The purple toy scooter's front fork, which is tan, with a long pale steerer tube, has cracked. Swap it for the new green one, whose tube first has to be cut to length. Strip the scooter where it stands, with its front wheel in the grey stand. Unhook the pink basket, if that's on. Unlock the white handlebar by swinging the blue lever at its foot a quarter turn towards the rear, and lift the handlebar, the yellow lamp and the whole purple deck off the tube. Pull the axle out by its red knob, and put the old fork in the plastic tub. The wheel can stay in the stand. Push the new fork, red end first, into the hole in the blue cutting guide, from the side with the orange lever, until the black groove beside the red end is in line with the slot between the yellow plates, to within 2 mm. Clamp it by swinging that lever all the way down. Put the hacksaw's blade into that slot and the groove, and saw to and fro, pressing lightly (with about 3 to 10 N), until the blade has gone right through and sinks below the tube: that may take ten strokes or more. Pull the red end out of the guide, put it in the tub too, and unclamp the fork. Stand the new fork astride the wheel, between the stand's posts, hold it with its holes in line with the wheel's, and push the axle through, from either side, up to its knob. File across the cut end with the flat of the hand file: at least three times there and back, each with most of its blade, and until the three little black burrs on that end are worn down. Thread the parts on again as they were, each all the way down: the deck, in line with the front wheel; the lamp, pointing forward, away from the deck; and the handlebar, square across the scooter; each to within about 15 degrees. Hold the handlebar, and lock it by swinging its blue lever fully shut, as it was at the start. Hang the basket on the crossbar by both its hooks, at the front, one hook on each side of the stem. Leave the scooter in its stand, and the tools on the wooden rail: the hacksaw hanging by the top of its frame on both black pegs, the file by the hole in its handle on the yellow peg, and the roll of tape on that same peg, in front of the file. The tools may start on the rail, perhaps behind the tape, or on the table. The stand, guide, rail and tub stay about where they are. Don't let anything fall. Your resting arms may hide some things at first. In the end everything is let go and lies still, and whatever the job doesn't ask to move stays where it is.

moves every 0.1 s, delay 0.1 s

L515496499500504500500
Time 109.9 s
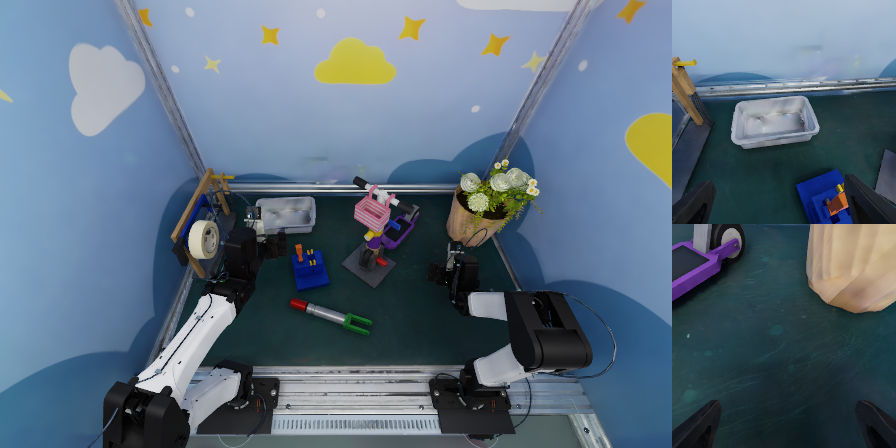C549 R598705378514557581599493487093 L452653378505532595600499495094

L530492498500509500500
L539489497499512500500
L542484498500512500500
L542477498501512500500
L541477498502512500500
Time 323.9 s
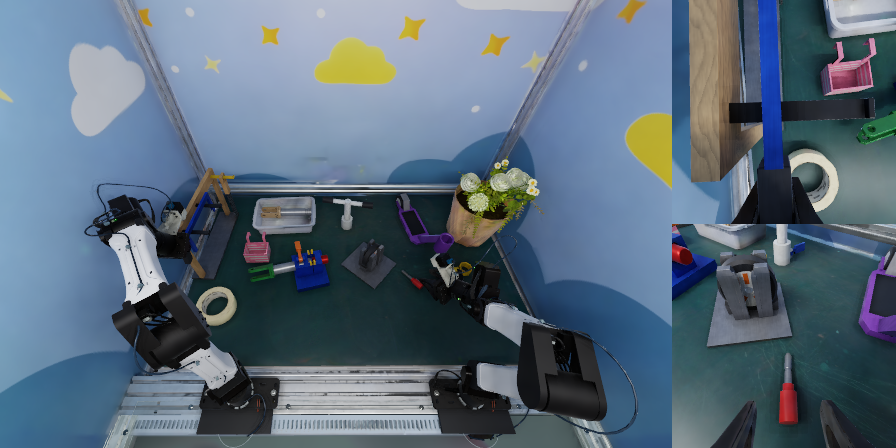C549 R574696364444548567577500564044 L394665368504588547600499495034

hold
L498500502
L498500502
L498500502
L498500502
L497500501
L497500501
L498500501
L498500502
L498500502
L498500501
hold
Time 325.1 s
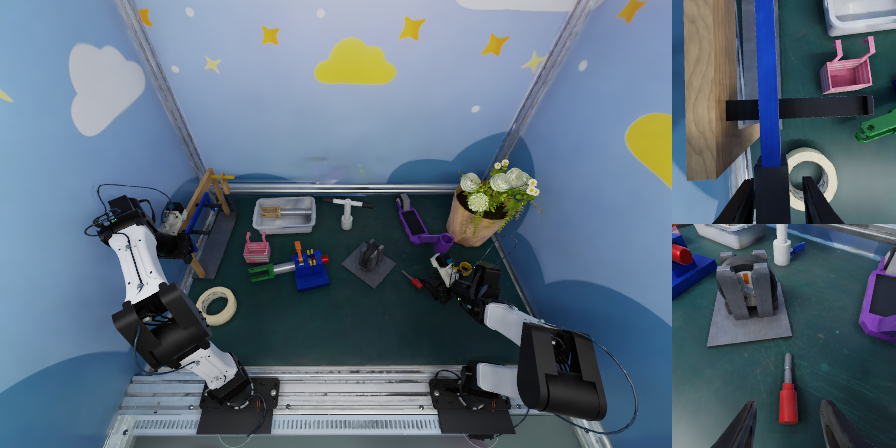C549 R574696364444548567577500564044 L394665368503588547600499495035

hold
L499487493
L499474486
L501469473499501501500
L504473461497502500500
L509484463496503498500
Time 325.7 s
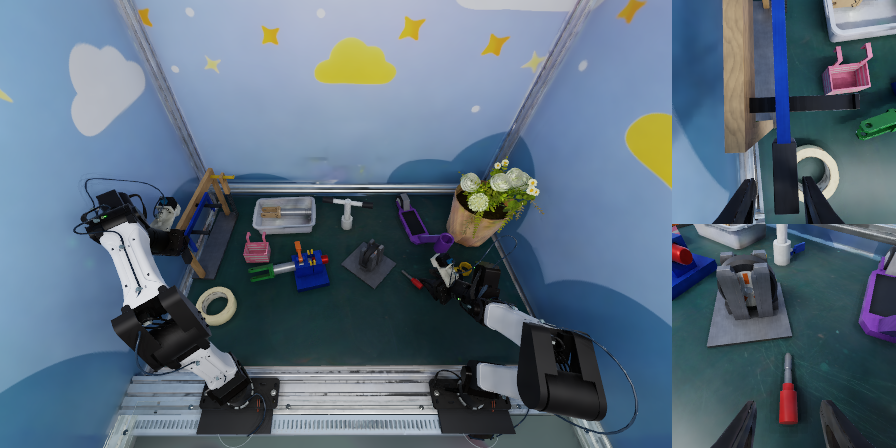C549 R574696364444548567577500564044 L392657364500587548600502496035

L519494462495508498500
L526502462495512499500
L531508457495515498500
L527509465496512497500
L533511474495514498500
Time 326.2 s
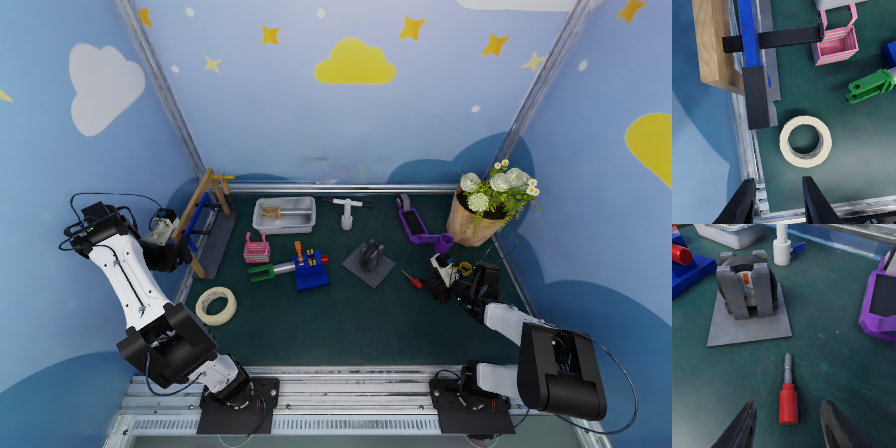C549 R574696364444548567577500564044 L397656350503590543599504486035

L540515481494518499500
L541516483493517498500
L543516489493517500506
L542516496493516501506
L543518500492516502500
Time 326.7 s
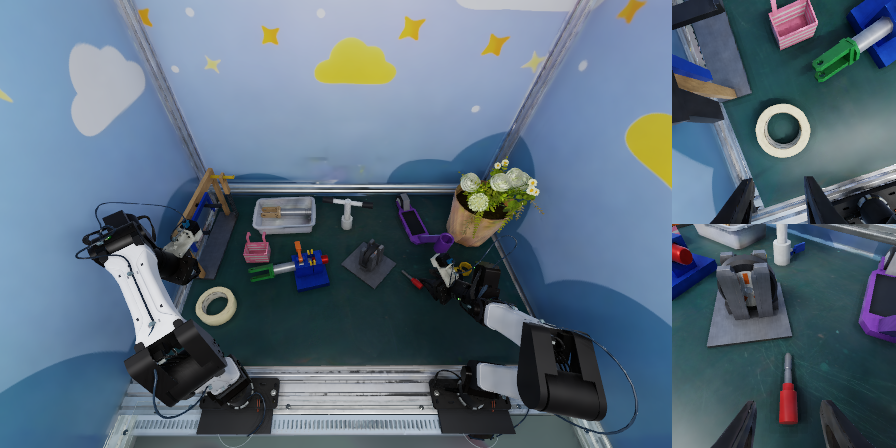C549 R574696364444548567577500564044 L412661347511592537593504464040

L540517507493514503505
L536516511494512503505
L535516515494510503500
L524514511495506502500
L523516513494505502505
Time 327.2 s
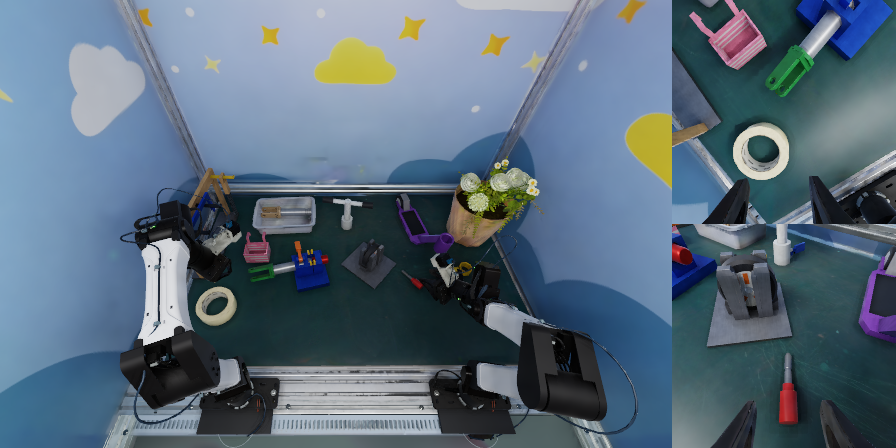C549 R574696364444548567577500564044 L429665353514594529581506442044

L525516516494505503505
L530518520494507503500
L524514517495505503500
L521510519497504503500
L524507521498505504500
